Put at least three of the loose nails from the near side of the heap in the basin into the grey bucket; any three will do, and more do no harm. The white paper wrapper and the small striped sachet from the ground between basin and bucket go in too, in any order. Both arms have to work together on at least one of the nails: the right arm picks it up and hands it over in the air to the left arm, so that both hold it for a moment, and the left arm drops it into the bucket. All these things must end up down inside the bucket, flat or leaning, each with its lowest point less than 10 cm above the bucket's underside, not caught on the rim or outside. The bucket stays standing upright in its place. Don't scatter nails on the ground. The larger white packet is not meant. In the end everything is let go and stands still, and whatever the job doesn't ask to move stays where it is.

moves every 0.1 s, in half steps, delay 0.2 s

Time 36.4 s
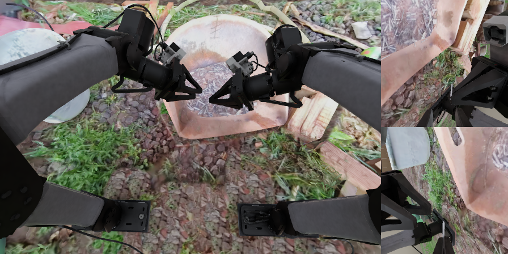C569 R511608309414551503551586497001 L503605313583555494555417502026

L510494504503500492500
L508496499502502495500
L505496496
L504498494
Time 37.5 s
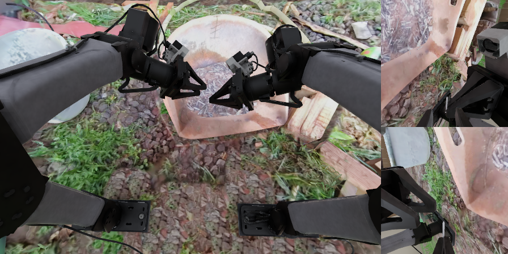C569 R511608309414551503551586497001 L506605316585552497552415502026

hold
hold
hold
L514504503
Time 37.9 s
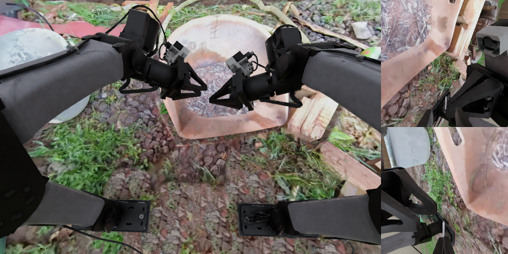C569 R511608309414551503551586497001 L507605315586551496551414502026

L526510505
L530514505
L528520506
L518518508
L513516510
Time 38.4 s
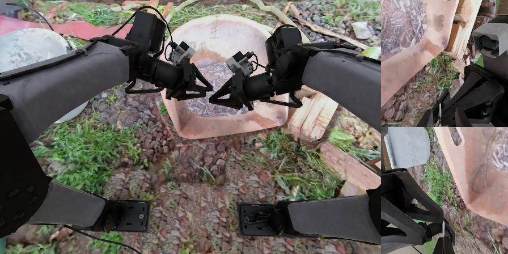C569 R511608309414551503551586497001 L511605314586550495550413500026

L504512511500494504500
L500512511500494504500
L497512510500496504500
L497514510500496504500
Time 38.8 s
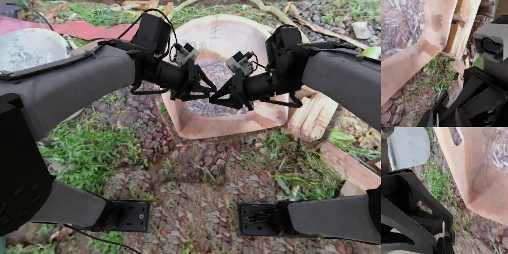C569 R511608309414551503551586497001 L513606314587549495549413500026

L497514508500496504474
L497512508500496504474
L498506507501496504491
L502498506
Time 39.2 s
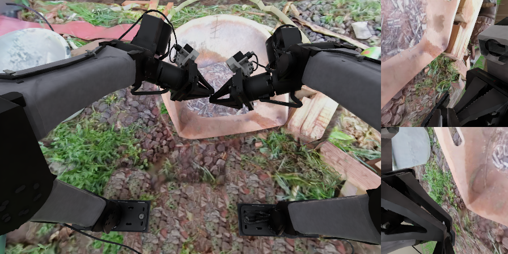C569 R511608309414551503551586497001 L513607315586550495550414501006

L502498506
L500498506
L500498506
L502498506
L502498506
L502498506
L500498506
L500498506
L503498507
L502498506
L502498506
L500498506
L500498506
L502498506
L502498506
R500498500500500500517 L502498506
R500498500500500500517 L500498506
R500498500500500500512 L500498506
R506498504 L498500507
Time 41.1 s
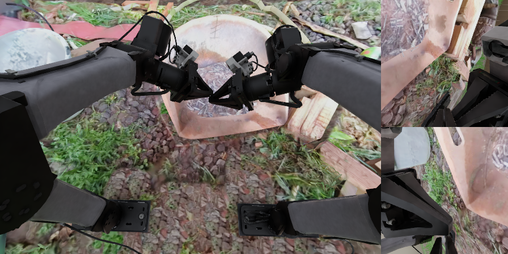C569 R511608309414551502551586497011 L513608315586550495550414501002

R506498504 L496500506
R506498504 L496500506
R534484504 L470486505
R560468504 L445470507
R597454500503506497500 L396450509504494509498
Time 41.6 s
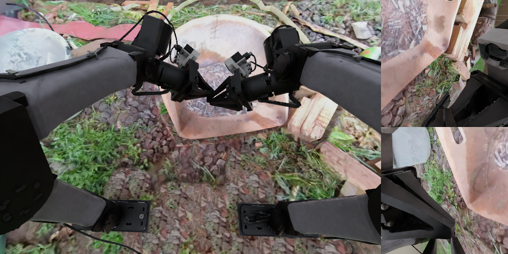C569 R510608308414551501551586498017 L513608315586550495550413501002

R624450498506508493500 L357424514508490516498
R637466482507512486500 L332416515517484532498
R639484471510512481500 L324422505519478548498
R639502466512516471500 L318442497517470564498
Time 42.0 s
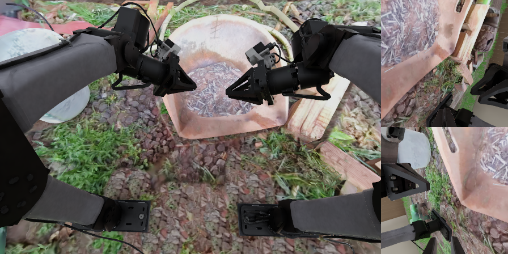C569 R525601311415552508552585499017 L498604320584554501554416504002

R639506466516520466500 L312458497511464575498
R631504467518520465500 L304466500506458579498
R624504466518520463500 L299466504503456583498
R595508469510516470500 L294468502499454580498
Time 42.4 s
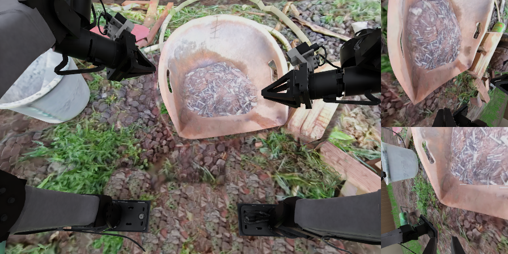C569 R545602310421558520559581498017 L476595325570569519570428506002

R568508471506510476500 L293466498497454579498
R538506476502504484500 L292472496495456573498
R520502481500502489500 L289478495491458568498
R512498482499502492500 L289490495487462559498
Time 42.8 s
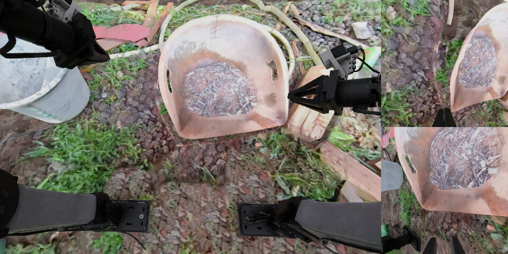C569 R562603308433567534570571497017 L444589330531588537587458525002

R511496485500504494500 L289496493485466553498
R511496485500504494500 L294504489486474546498
R511496485500504496500 L299510487487480544498
R511496485500504496500 L330546488485486534498
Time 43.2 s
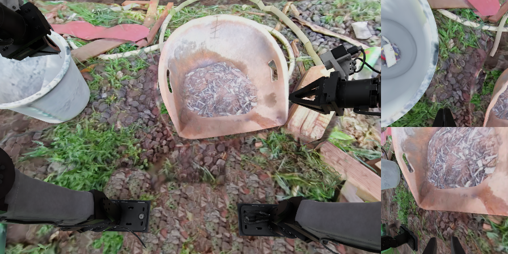C569 R562603308434568533571570498017 L413587334501592540587480544002

R511496485500504496500 L354580496482490526498
R511496485500504496500 L399620501481496516498
R509494486500504496500 L434656501475500508498
R508496488 L457674495473500502498
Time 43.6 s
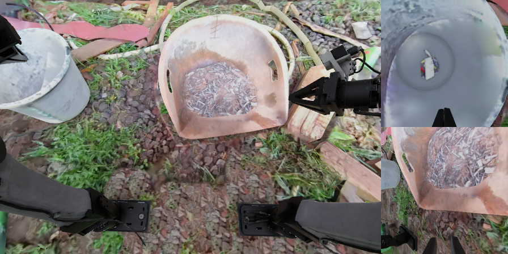C569 R562604307434568533571570498017 L391594333489593535585491552002

R506498489 L463672500475500501498
R507498491 L463646500480500504498
R507498491 L465624499483500505498
R507498491 L467586498488500507498
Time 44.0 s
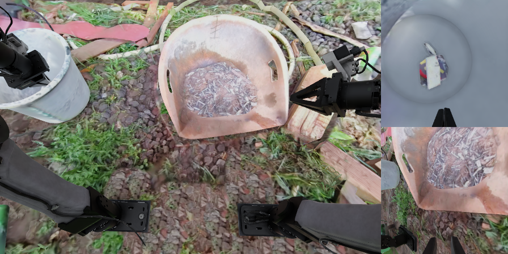C569 R563603307435568535572570498017 L387624334494597521585494553002

R504498490 L469560493490500508498
R506498489 L473534487490500508498
R504498490 L476520484490500508498
R503498492 L479516478490500506498
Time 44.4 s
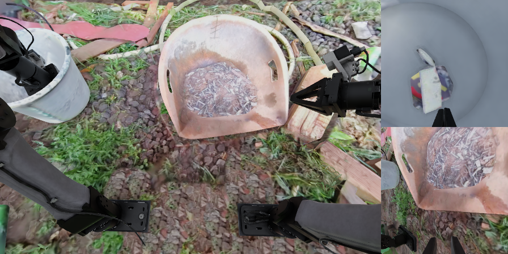C569 R563603307435568535572569498017 L386637336495598519585494553002

R503498492 L480514478488500507498
R502498493 L480514476488500507498
R501498491 L480514476488500507498
R501498491 L480514476488500507498
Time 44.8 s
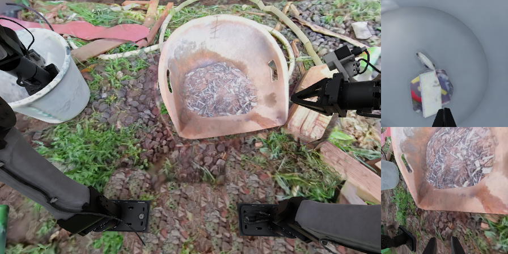C569 R563603307436568535572569498017 L386638337495598519585494553002

R503498492 L482516475488500507498
R503498492 L482514475488500507498
R502498493 L484514476489498504498
R501498491 L485512478491498504498
R501498491 L485512478491498504498
R501498491 L486512480491498504498
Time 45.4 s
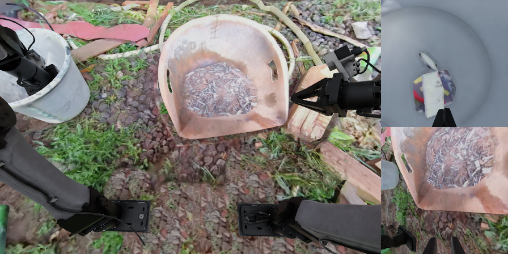C569 R563603307436568535572569498017 L385638336493598518585496552002

R502498493 L487512479491498504498
R503498492 L487512479491498504498
R502500493 L487512479491498504498
R502500493 L487512479490498502498
R502500493 L487512479490498502498
R502498493 L488512481492498501498
R502498493 L491508482492500501498
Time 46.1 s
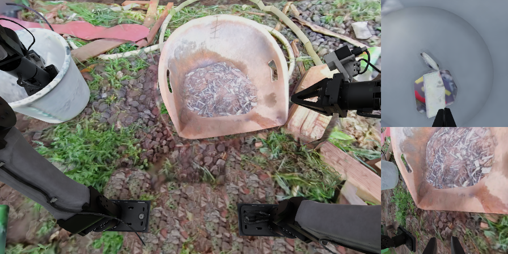C569 R564603307436568535572569498017 L384638336493598518585497553002

R502498493 L492506484493500503498
R502500493 L492506486493500503498
R502498493 L494506485494500500498
R500498494 L494506485494500500498
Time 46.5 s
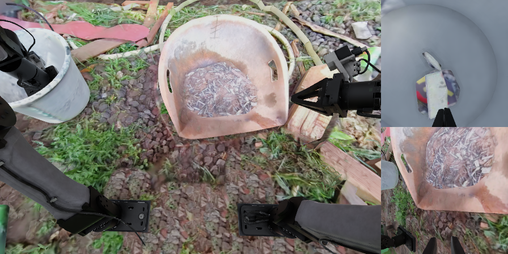C569 R564603307436568535573569498017 L384639335493598517585497553002

R500500494 L494506485494500500498
R498500494 L494506485494500500498
R498500494 L494506485494500500498
R498500494 L494506485494498500498
R500500494 L494506485494498500498
R500500494 L494506485494498500498
R499500496 L494506485494498500498
R499500496 L494506485494498500498
R499500496 L495506487494498500498
R499500496 L497504488
R499498496 L501502491
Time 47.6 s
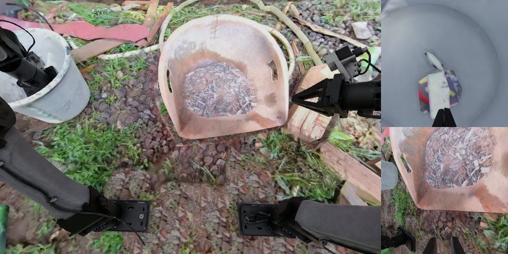C569 R564603306436569535573569498017 L383639335492598516585498553002

R499498496 L502500495
L502500495
L502500495
L502500495
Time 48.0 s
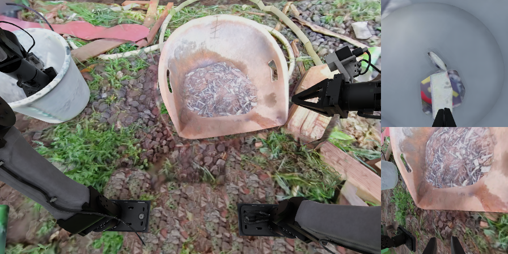C569 R564603306436569535573569498017 L383640335491598516585499553002

L502500495
L502500495
L502500495
L503500497497502499519
L503500497497500499519
L501500497498500501514
hold
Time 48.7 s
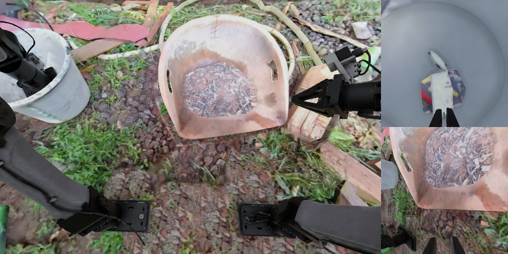C569 R564603306436569535573569497017 L383640334491598515585499553007

hold
hold
L504470499503502501500
L504440499508502503500
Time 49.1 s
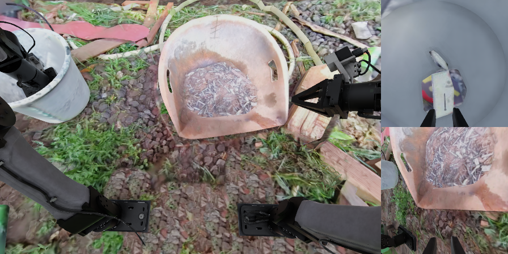C569 R564603306436569535573569497017 L383640334491598515585500553020

L505386496514502507500
L504332499522500513500
L501282504531500518500
L497256510536502520500
L516264507533502519500
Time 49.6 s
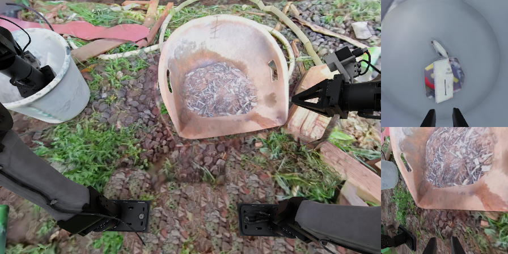C569 R564603306436569535573569497017 L384631332491598515585500553020

L539288495528504517500
L592338487517506510500
L632372486512508508500
L667414492507508506500
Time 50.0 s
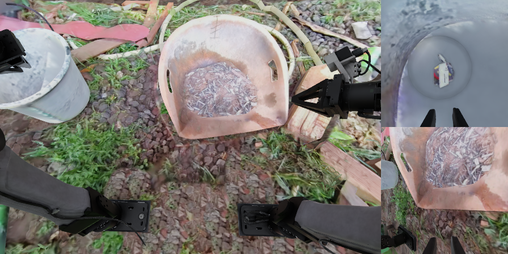C569 R564603306436569535573569497017 L384601334482594529585500553020

L675440491506506504500
L671472480503502501500
L663490476500498500500
L656500475500498500500
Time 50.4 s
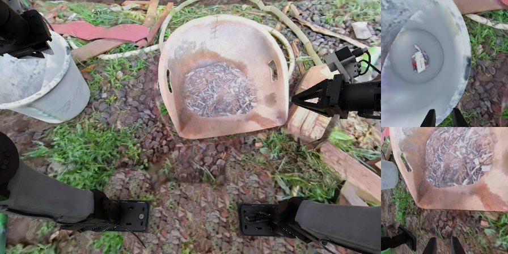C569 R564603306436569535573569497017 L411591334483594531590503543020

L655502477503498501500
L651508474503498501500
L649512473504498499500
L647520474504498499500
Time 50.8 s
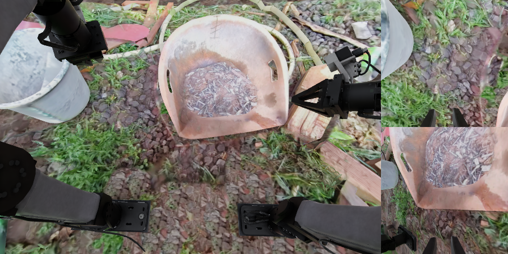C569 R564603306436569535573569497017 L440597332484595525594506534020

L645532475501498497500
L646544479497500499500
L648556482494502500500
L649558486494502500500
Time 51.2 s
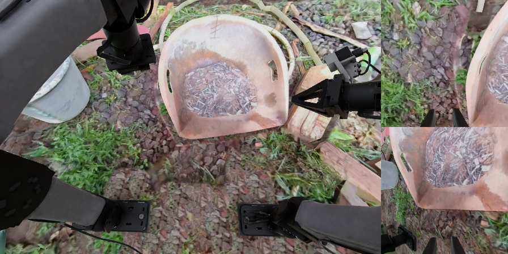C569 R564603306436569535573569497017 L463600328486596525596506528020

L654544493499502496500
L660532497502502495500
L661530494502504495500
L660536486499506496500
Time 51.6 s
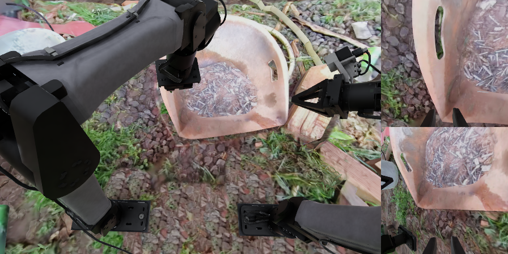C569 R564603306436569535573569497017 L491614323485597518598511518020

L657542479493506498500
L641554476491504499500
L625566474491504499500
L577578472489500500500
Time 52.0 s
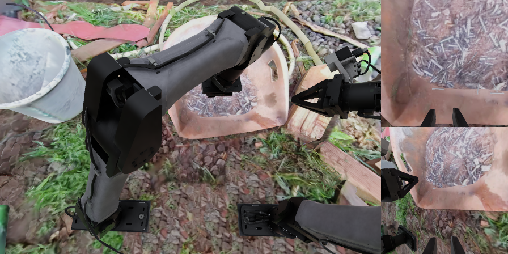C569 R564603306436569535573569497017 L518623323488597519599511510020

L544584474491498499500
L521562483494496496500
L515550494499494492500
L519530499501494491500
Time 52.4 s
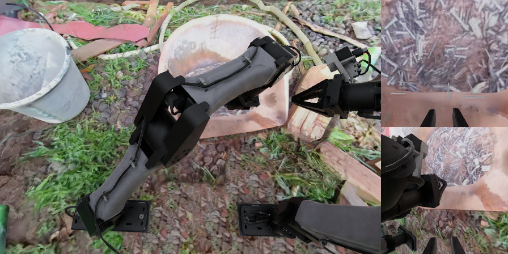C569 R564603306436569535573569497017 L530637319485598515599515505020

L519516499501496491500
L522504500501496491500
L518502497499496492500
L515504494498496494500
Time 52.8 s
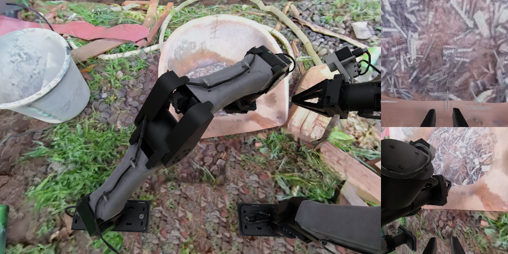C569 R564603306436569535573569497017 L530641319485598515599514506020

L515502494498496494500
L516502496498496494500
L516502496498496494500
L516500496500496494500
L516498496499496492500
L516496496499496492500
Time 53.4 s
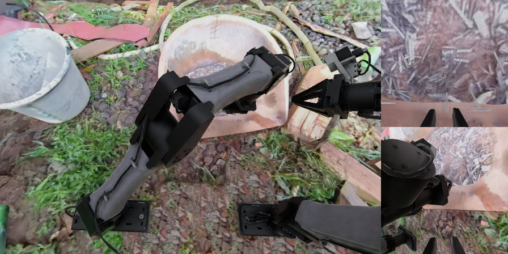C569 R564603306436569535573569497017 L530642319485598515599514506020

L516496496499496492500
L516496496500496494500
L516496496500496494500
L514496497500496494500
L516496496500496494500
L516496496500496494500
L514496497500496494500
L516496496500496494500
L516496496500496494500
L516496496500496494500
L515500494490496487500
L515502494482496481500
L513504495473496476500
L508506499470496473500
L508508499477498481500
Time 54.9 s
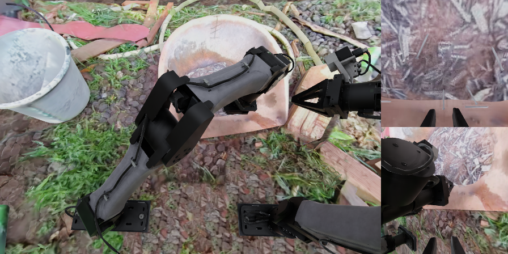C569 R564603306436569535573569497017 L531643318489599510599511507020

L510512494484502487500
L515516488489504494500
L515518488490506496500
L513518490492506497500
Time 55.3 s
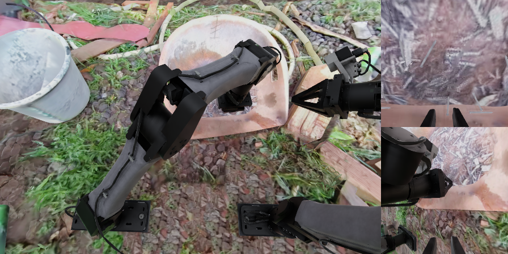C569 R564603306436569535573569497017 L530645319494600501599506510020

L512512493494504496500
L512506493496504495500
L512508493495504498500
L512508493495504498500
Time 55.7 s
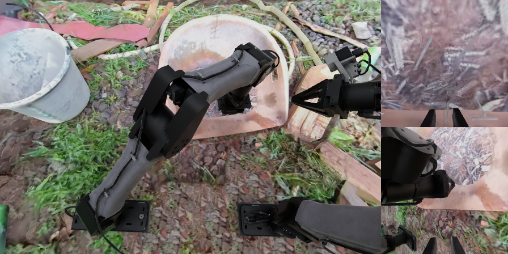C569 R564603306436569535573569497017 L530647318494600498599506509020

L512508493495504498500
L507508491495504498500
L506508489495504498500
L506508489495504498500
L506508489495504498500
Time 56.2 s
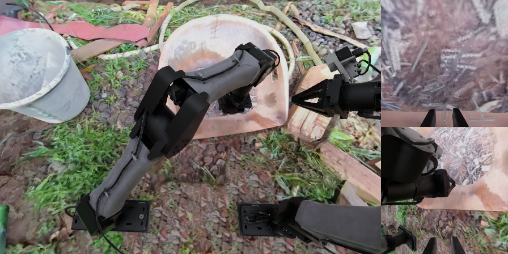C569 R564603306436569535573569497017 L530647318494600499599506509020

L506508489495504498500
L506508489495504498500
L506508489495504498500
L505508491
L502508495
L500508496
L502506495
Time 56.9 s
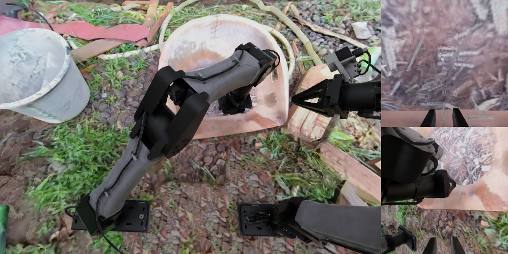C569 R564603306436569535573569497017 L531647318495600498600505508020

L502508495
L500508496
L500508496
L500506496
L500508496
L500508496
L500508496
L500506496
L500508496
L500506496
L500506496
L500506496
L500508496
L500506496
L499506496
L499506498
L499506496
L499506496
L499506496
L499506498
L499506496
L499506496
L499506498
L499506498
L499506498
L499506496
L499506496
L499506498
L499506498
L499506498
L499506498
L499506498
L499506498
L499506498
L499504498
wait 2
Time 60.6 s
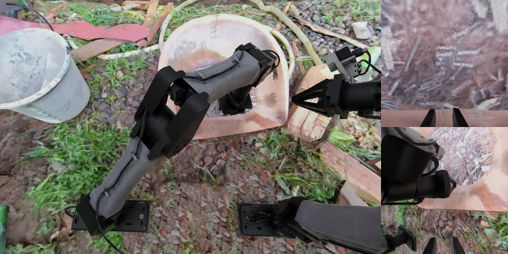C569 R564603306436569535573569497017 L531648318496600497600505508020

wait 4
L499502498498500501479
L499502498500500500479
L500500500500500500494
hold
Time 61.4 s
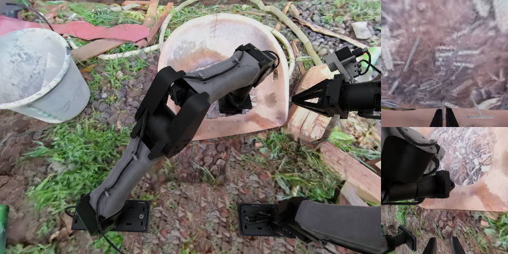C569 R564603306436569535573569497017 L531648317495600496600505508003

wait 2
L499468503502500499499
L499438503503500497499
L480390504509498494499
L457346506510496494499
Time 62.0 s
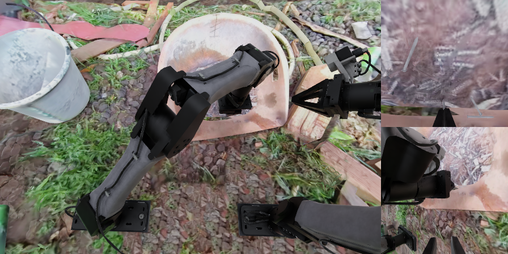C569 R564603306436569535573569497017 L531648317496600496600505508001

L410326512517490493499
L370312524525486492499
L336326531528482495499
L331350539532480498499
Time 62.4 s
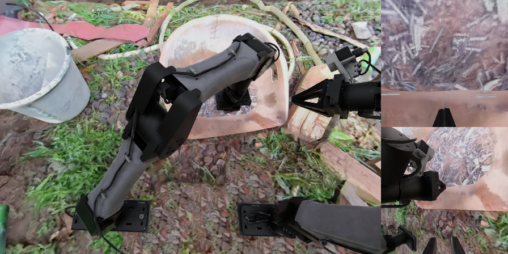C569 R564603306436569535573569497017 L528641316495600495600505508001

L331376541533482502499
L333390540534484504499
L332388543536486505499
L329382542539486506499
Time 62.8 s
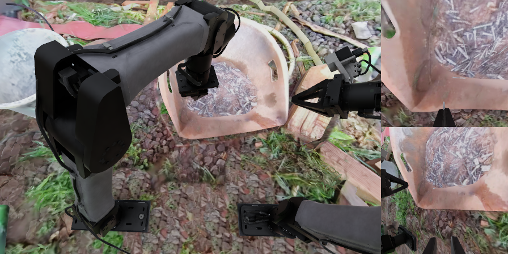C569 R564603306436569535573569497017 L502622319497600500598503520001

L327380541540488508499
L325384535539488511499
L324388529536488514499
L321392521533488517499
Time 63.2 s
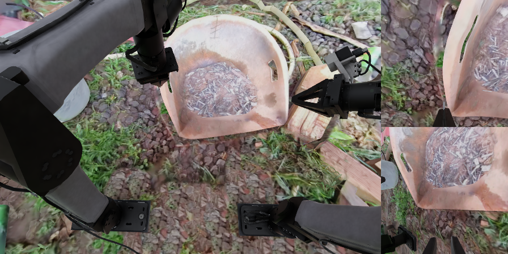C569 R564603306436569535573569497017 L476611325495600508595502531001

L321396515531488518499
L318394512531490518499
L317390510533490517499
L319388510535492518499
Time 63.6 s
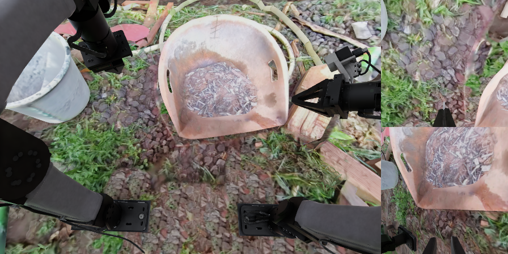C569 R564603306436569535573569497017 L446602330491598516591502542001

L322396506534494516499
L325404505533496517499
L329426508529498514499
L331450513527500513499
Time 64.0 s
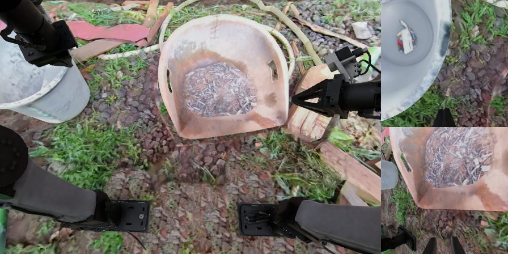C569 R564603306436569535573569497017 L416596331485597521586503550001

L355510519517500510499
L377554521509502512499
L421590523502502510499
L449618523495502509499
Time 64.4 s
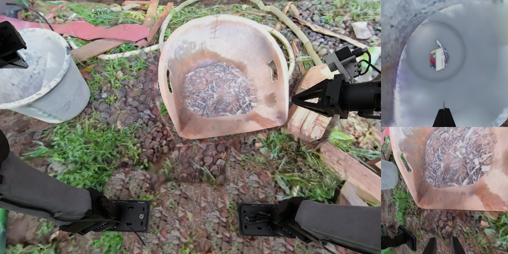C569 R564603306436569535573569497017 L390597329483596523583502556001

L461628520491500510499
L459626521491498514499
L459604521494498517499
L457582521497498519499
